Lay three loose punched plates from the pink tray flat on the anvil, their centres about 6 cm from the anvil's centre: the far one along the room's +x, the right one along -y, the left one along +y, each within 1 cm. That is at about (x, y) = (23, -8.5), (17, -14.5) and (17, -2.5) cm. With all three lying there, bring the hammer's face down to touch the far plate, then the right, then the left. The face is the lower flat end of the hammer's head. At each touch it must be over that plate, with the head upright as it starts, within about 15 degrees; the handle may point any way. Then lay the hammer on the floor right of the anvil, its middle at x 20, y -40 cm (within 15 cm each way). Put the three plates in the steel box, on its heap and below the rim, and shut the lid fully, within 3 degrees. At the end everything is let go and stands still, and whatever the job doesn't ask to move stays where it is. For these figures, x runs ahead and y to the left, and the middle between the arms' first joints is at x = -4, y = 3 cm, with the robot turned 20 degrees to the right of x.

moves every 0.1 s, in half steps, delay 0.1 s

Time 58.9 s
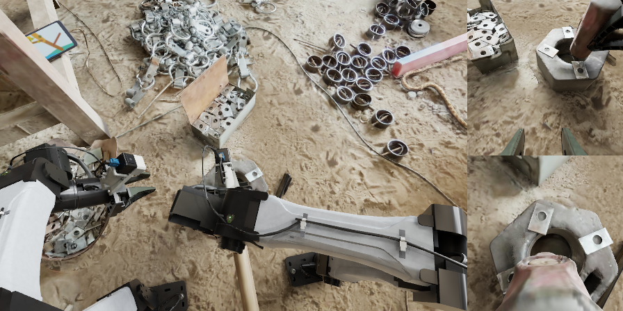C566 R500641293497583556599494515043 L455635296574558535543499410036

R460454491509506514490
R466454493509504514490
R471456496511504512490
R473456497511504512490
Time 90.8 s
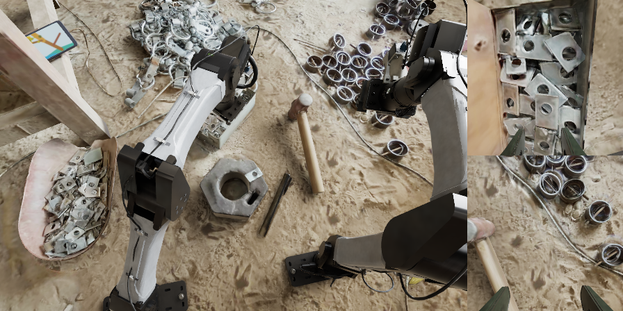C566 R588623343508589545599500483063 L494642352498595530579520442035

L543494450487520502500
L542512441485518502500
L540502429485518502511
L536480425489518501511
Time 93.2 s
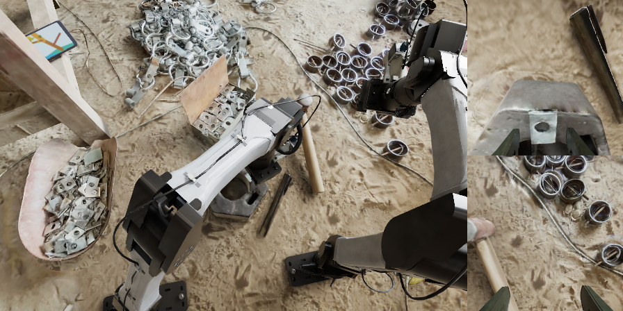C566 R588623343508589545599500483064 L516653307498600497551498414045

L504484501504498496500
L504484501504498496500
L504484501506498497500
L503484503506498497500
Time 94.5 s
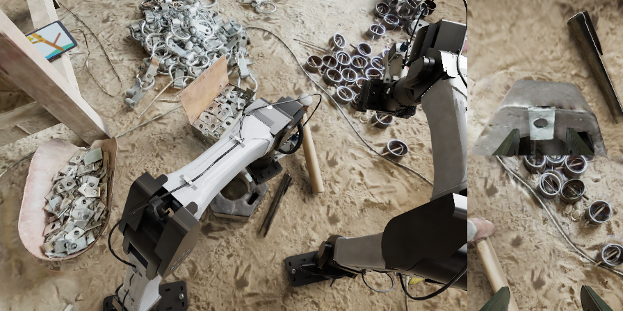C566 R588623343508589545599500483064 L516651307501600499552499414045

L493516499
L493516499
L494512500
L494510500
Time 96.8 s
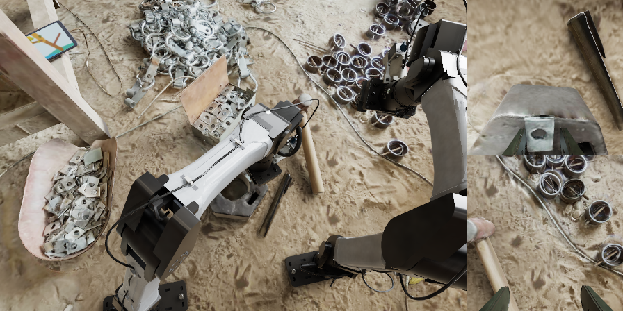C566 R588623343508589545599500483064 L516654307502600499551499414025

L499506501499500501495
L499498501499500501495
L499492501499500501495
L500474503500500500505
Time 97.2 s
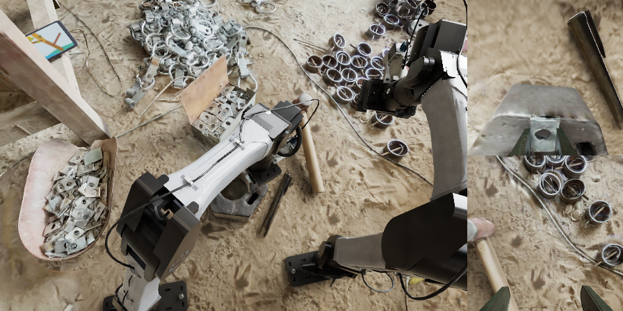C566 R588623343508589545599500483064 L516654307501600499551498414025

L503456506
L511428512508498494500
L519404520518494489500
L512404546525488485500
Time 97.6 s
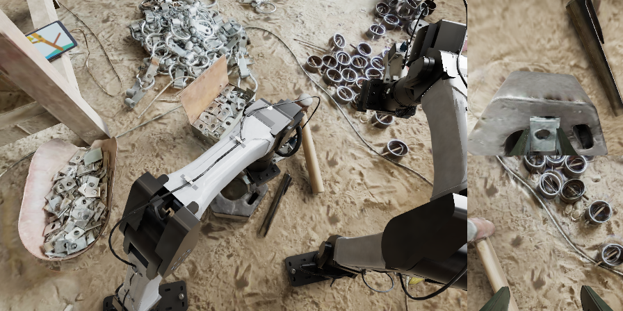C566 R588623343508589545599500483064 L514649305497600496552499414025

L504412571530484481500
L497422572529482483500
L484438583528480484500
L485452589529482486500
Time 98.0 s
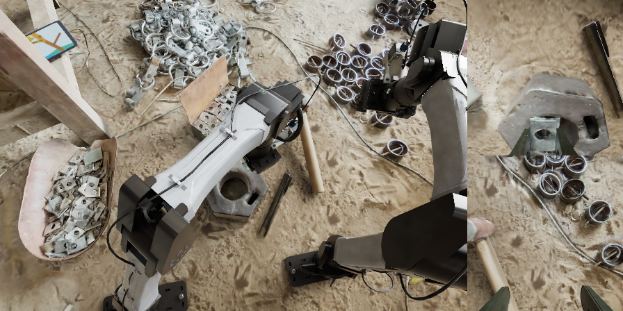C566 R588623343508589545599500483064 L513641314501600507557505418025

L487464598529482486500
L491470578522486488500
L491474578522486488500
L490472585525486487500
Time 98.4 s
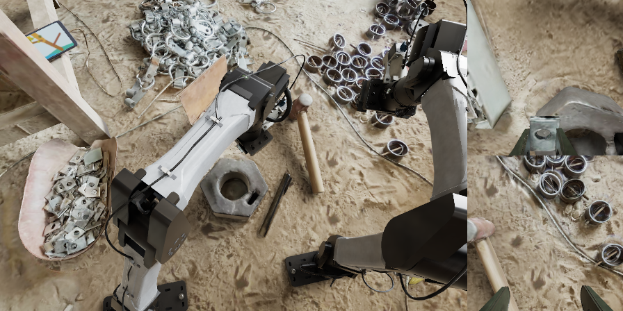C566 R588623343508589545599500483064 L510641326503599517564511424025

L487468598529484486500
L488468578524488489500
L488468578522488488500
L490468585525488487500
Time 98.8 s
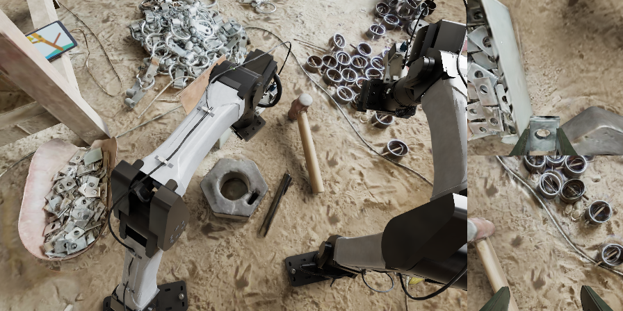C566 R588623343508589545599500483064 L507641337505597526569515430025

L487466601529484486500
L486468579524488489500
L486468579524488489500
L489466584524488489500
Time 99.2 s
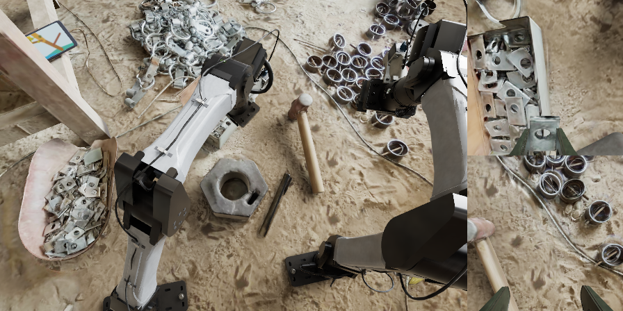C566 R588623343508589545599500483064 L504642349506594534574519436025

L486464596525488487500
L487468577521490489500
L491486554515494492500
L502496540512496492500
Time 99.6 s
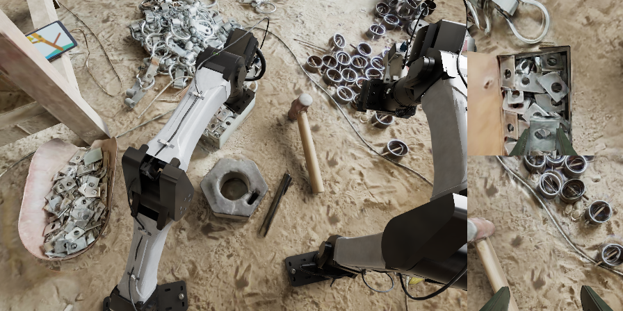C566 R588623343508589545599500483064 L501643360506591541578521441025

L507502534512498492500
L504508525508500494500
L499504516504500496500
L499502513504498496500
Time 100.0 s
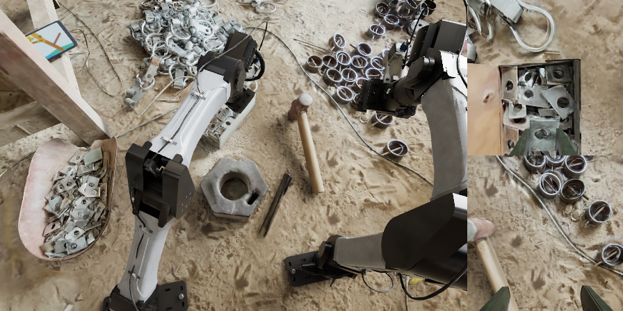C566 R588623343508589545599500483064 L502647363507590543578522442025

L502500513505498494500
L503502508505500494500
L505498507505500494500
L505490507507500495500
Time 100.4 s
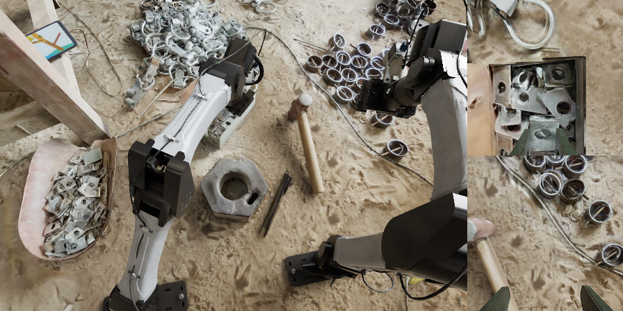C566 R588623343508589545599500483064 L502652364506590543578522442025

L504488504505500494500
L506486503505500494500
L506486503505500494500
L504486501503500494500
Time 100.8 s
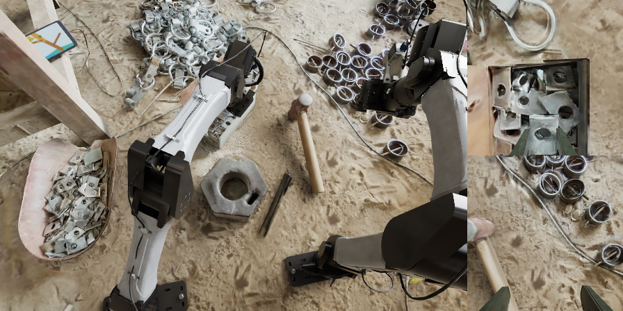C566 R588623343508589545599500483064 L502652364507589545579523443025

L506484500
L506482500
L506482500
L504484501
L503484500
L503484500
L503484500
L503484500
L503484500
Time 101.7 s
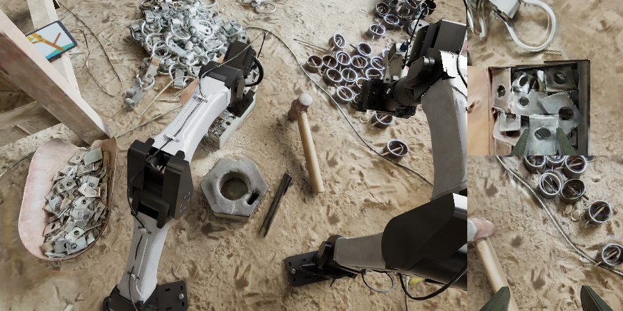C566 R588623343508589545599500483064 L502652364507589544579522443025

L503484503
L502486504
L500486506
L500486506
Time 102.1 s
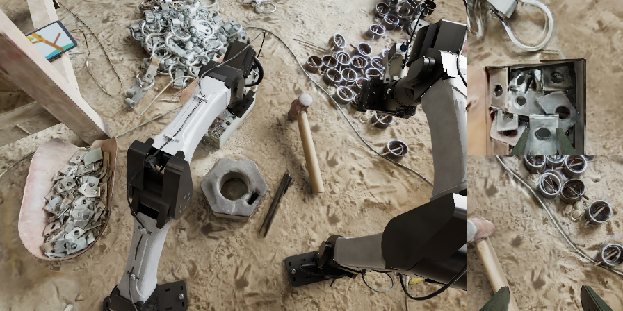C566 R588623343508589545599500483064 L502652364508590544579521442025

L499486504
L499486504
L499486504
L499488504
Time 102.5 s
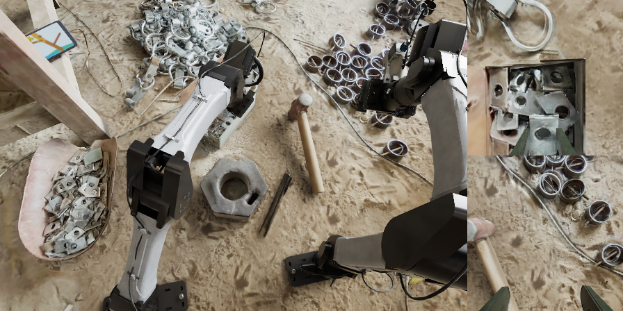C566 R588623343508589545599500483064 L502652364508590544579521442025

L499488504
L499490504
L499494504
hold
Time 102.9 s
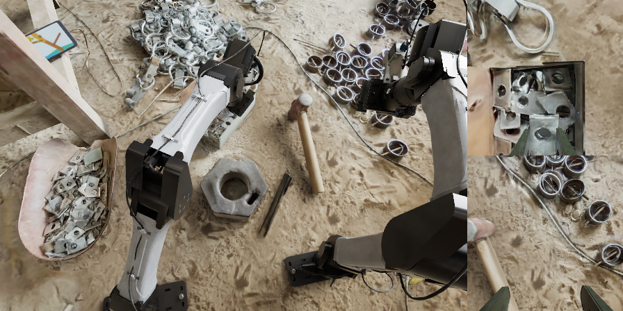C566 R588623343508589545599500483064 L502650364509589545579521443025

hold
hold
L499502501501500501514
L500502500501500501508
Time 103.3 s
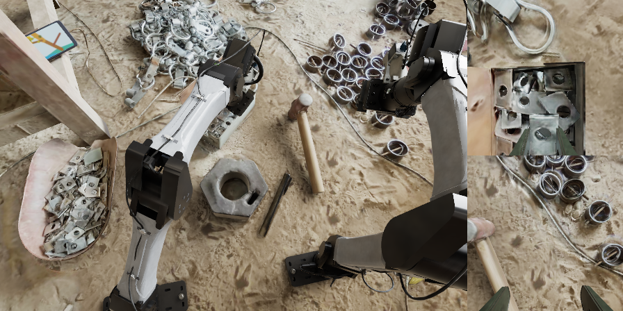C566 R588623343508589545599500483064 L502650364509589545579521443029

L500488500
L501476499
L495454490
L491442486500500503500
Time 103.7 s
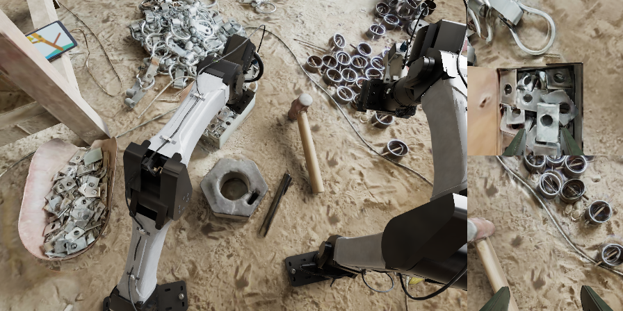C566 R588623343508589545599500483064 L502645364509588546579522443033

L477438460495498509505
L465422444498496511505
L454412429499496516500
L448412415498496517500
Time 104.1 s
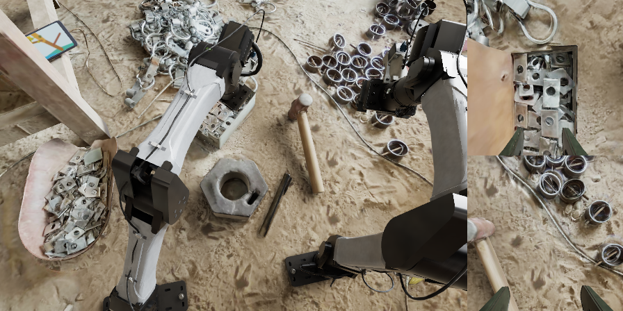C566 R588623343508589545599500483064 L497631356505590544579524444037

L436442434494496519500
L430474461491496519500
L428500481488496519500
L449514494489498515500
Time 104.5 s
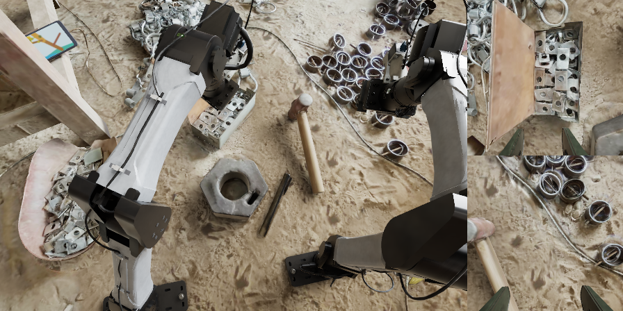C566 R588623343508589545599500483064 L486619346497590543579528446037

L460510512495500512500
L468512520496502510500
L466518523495502509500
L467536524491502510500
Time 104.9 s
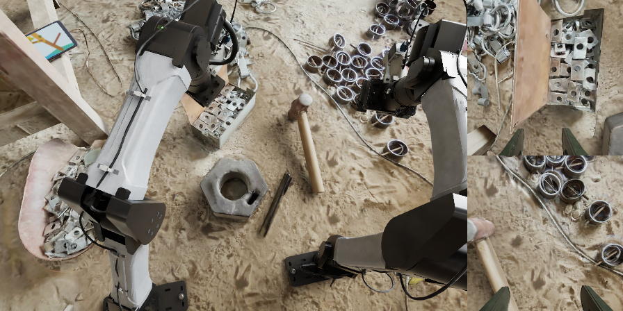C566 R588623343508589545599500483064 L480614348495589545580531448037

L476552524486504509500
L483558522485504511500
L487558518483504509500
L490554518485504508500
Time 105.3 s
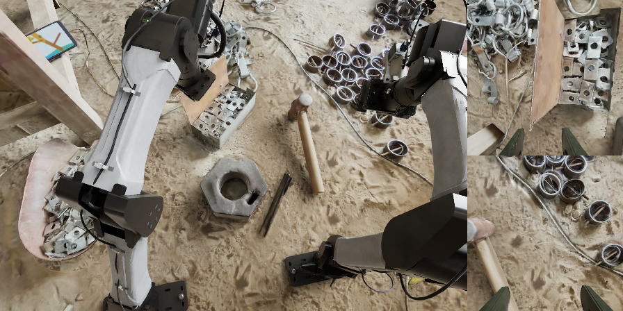C566 R588623343508589545599500483064 L476614350493589545579532448037

L488552519488504508500
L488554519488502508500
L492556515486502506500
L498556514486502506500
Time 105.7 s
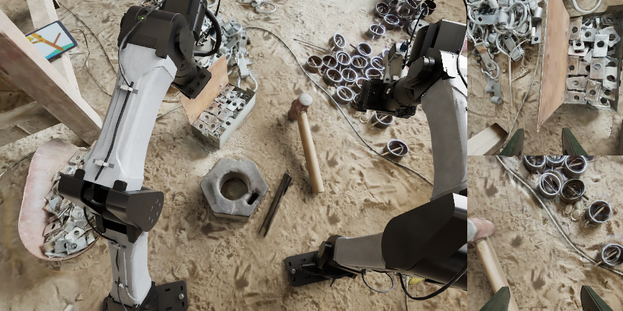C566 R588623343508589545599500483064 L474614352493589545579533448037

L501554511486504506500
L500554508486504506500
L500554508486502506500
L500554508486502506500
